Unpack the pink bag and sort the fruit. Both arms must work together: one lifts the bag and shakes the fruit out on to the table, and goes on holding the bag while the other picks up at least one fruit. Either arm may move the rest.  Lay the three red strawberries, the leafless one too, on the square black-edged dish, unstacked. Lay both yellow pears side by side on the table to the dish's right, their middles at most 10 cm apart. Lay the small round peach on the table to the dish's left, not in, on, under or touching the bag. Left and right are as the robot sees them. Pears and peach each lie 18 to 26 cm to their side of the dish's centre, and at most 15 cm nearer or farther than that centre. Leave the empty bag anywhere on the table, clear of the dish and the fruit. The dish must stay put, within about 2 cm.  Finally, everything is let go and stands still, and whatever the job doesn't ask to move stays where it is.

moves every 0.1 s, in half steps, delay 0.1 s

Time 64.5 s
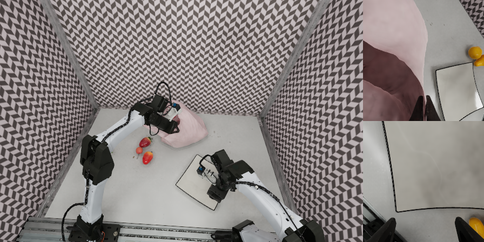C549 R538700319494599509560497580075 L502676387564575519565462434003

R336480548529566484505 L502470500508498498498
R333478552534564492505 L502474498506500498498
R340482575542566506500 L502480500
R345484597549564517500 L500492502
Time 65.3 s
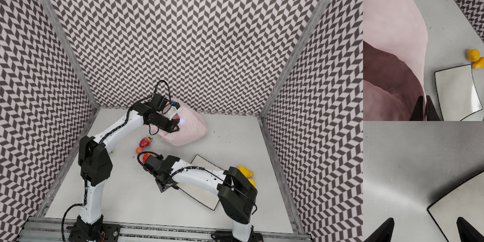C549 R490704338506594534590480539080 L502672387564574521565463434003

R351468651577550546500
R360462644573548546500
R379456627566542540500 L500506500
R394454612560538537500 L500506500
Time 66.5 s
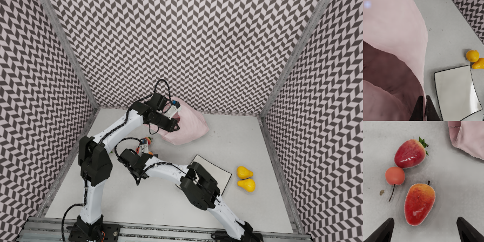C549 R462704365500571570600496504080 L502671388564573522565463433003

R497480510510504503500 L500506500
R498488506506502502500 L500506500
R500494502 L500506500
L500506500
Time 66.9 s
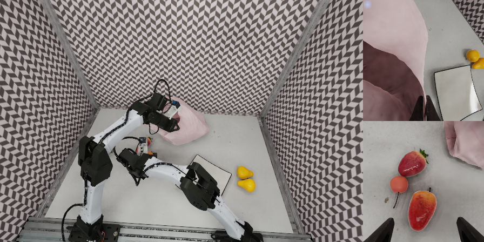C549 R461701367501568573600497502080 L502671388564573522565463433003

L500506500
L500506500
L500506500
L500504500
hold
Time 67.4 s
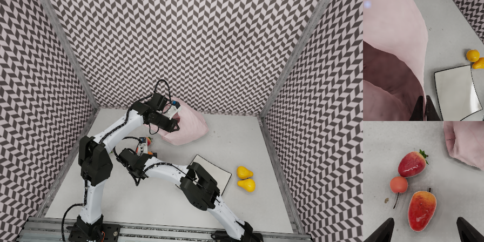C549 R461701367501568573600497502080 L502672388564574522565463433003

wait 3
R497530510498502500496
R491562519
R492584529
R496600532
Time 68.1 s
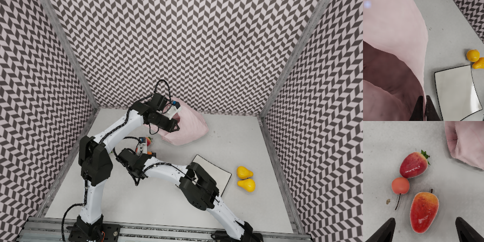C549 R459705368500567574600498502077 L502672388564574522565463433003

R502584528
R506560526
R505542520
R505540514
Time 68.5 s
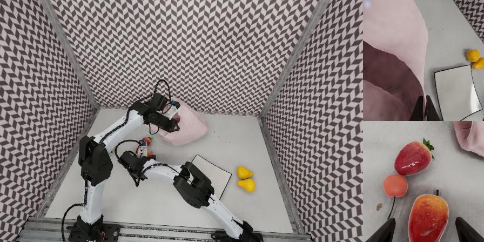C549 R459712371500567574600498501077 L502672388564574522565463433003

R506544508
R508544506494500496500
R510540503494500496500
R510536503494500498500
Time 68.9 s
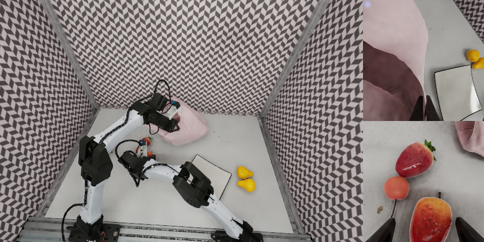C549 R458713371500567575600498501077 L502672388564574522565463433003

R510534505494500498460
R510534503494500498460
R510534501494500496460
R510532497494500496460
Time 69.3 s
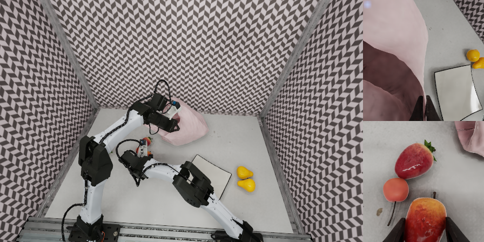C549 R458713373500566575600500501049 L502672388564574522565463434003

R510530495494500494460
R510528495494500494460
R510528493494500494490
R510528493494500494490
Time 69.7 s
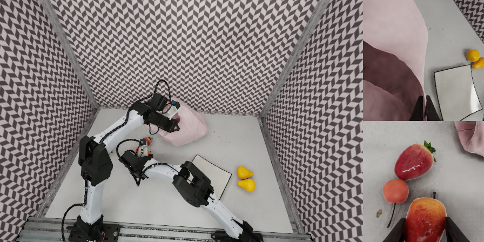C549 R458713373499566575600500501049 L502672387564574521565463434003

R510528493494500494490
R510528493494500494490
R510528493494500494490
R510528493494500494490
R510528493494500494490
R510528493494500494490
R517502487494500494490
R525476479494500494490
R560452460494498494490
R593430445494498492490
R628424432496500494490
R635418438
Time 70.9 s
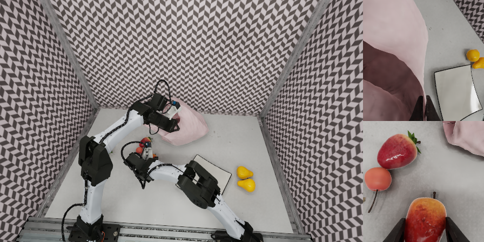C549 R472713365504571571600493502049 L502672387564574521565463434003

R633410446507500510490
R624402455513500517490
R618402457515500521490
R618410457515500519490
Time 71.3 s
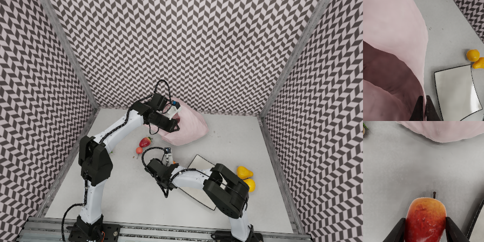C549 R499708353506573568600490501049 L502672387564574521565463434003

R612420457515498517490 L516500503
R606430462515498515490 L530502504502498500498
R583462475513498511490 L548504507
R564492490513498511490 L559498511502494498498
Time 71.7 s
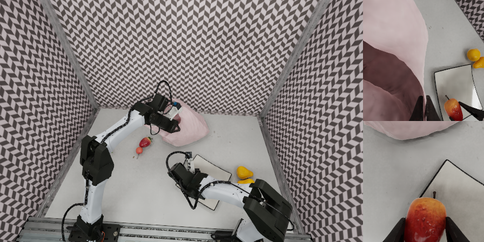C549 R520703345504572570600494500049 L505675387564574519564462433003

R530516506511496509490 L547498515506492498498
R507524518511496509490 L527504516506492498499
R481502525515496513490 L509500516506492500498
R473492526517496513490 L503500516504492500498
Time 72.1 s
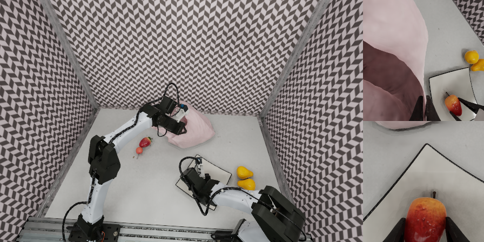C549 R527711344505572569600493500049 L511676387565573520563462433003

R479488517513498511490 L499500514504492500498
R485492511509498510490 L499500514504492502499
R486492507504498508490 L497502512502494502524
R488492503504498506490 L497498512504494502524
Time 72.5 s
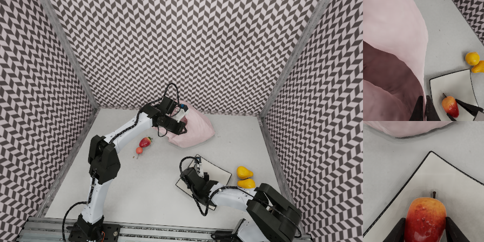C549 R525710346503569573600496500049 L511676387564574521564462434009

R490492501 L499496510504496500517
R492492498 L500496508
R492492498 L500498504
R492492498
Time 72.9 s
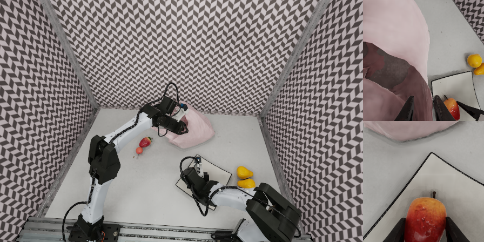C549 R525710346502568573600497500049 L511676389564573523566463434025

R492492498 L498496500
R494492500 L498496500
R496492500500498502515 L496490500
R496492500500498502515 L496486500
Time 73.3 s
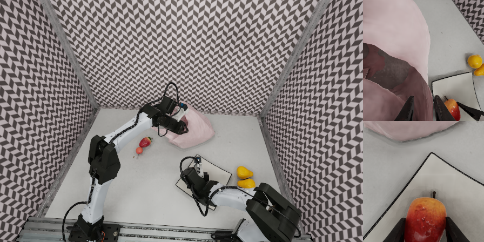C549 R525710346502568573600497500049 L511676389564573523566463434025

R496494500500498502514 L492472502
R498490502 L488456503
R502488504 L474442500
R502490504 L460436494
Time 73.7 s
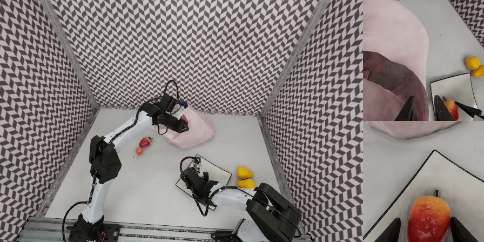C549 R524711346500570572600498502063 L511670390565572525566464434025

R502492504 L445438485494502502517
R502494504 L441438477494504502517
R502496504 L442442469494506502509
R502496504 L446436463496506502500
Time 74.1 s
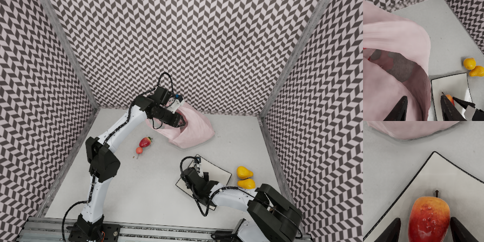C549 R524710346500569572600498502063 L504663391563574525568464436042

R502496504 L462440466498508500500
R502496504 L474446469500508498500
R500496504 L486456473502508496500
R500496504 L489474477500508496500
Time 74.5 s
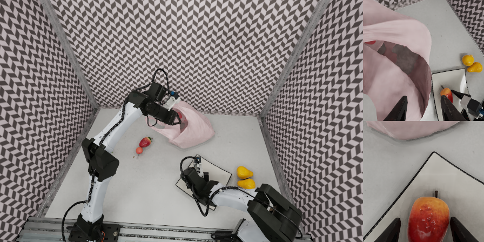C549 R525710346501569572600498501063 L500659389562574524568464436042

R500496502 L491476480500506496500
R498498502 L491474480502506496500
R498498502 L491472482502504496500
R498498502 L493474486
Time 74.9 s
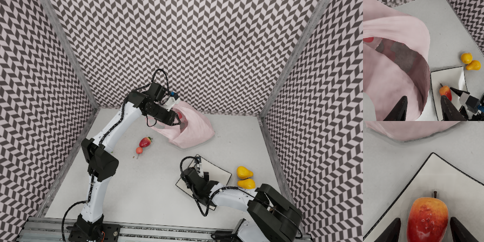C549 R525710346501569573600497501063 L499658387563574523567463435042

R498498502 L496484492
R496498502
L500506502
R498498502 L502508504
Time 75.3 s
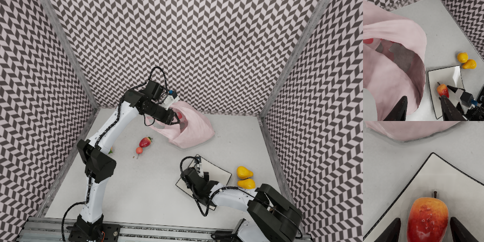C549 R525710346501569573600497501063 L499655386564573522565463434042

L502506504
L502506504
R496498500 L502506504
L502506504
L502504504
L502504504
L502504504
L502504504
L502504504
L502504504
L502506504
L500506502
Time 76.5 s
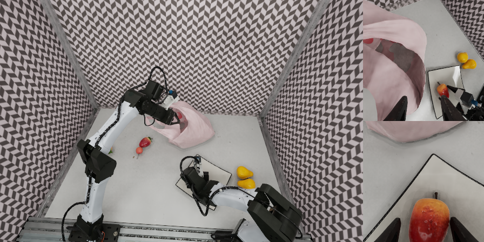C549 R524710346501568573600498501063 L499655386564573523565463434042

hold
hold
hold
R501478490 L471506490506502502507
R501452480 L443510479510504503507
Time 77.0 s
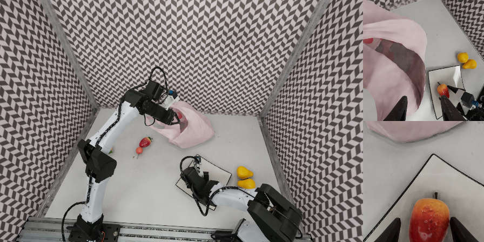C549 R524710346501569573600497501063 L499657386564574522566462435045

R508412473498504500500 L396508462522506505515
R520384473494510498500 L367472460540508500511
R547376485481520489500 L351458455552512497518
R572382494471526482500 L351458457556518495513
